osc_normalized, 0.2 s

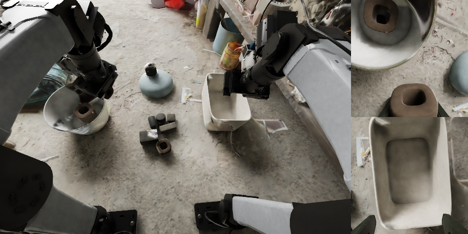R 340 -247 198, 37 -7 -93, -17 -99 0, 78. L 372 178 188, 18 13 -97, 89 -45 11, 42. Camera 60 -10 557, 48 -8 -87, -8 -100 4

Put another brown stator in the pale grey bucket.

[0.000, 0.000, 0.000, 0.000, 0.000, 0.000, -0.72, 0.111, 0.321, -0.058, 0.002, 0.012, -0.004, 1.00]
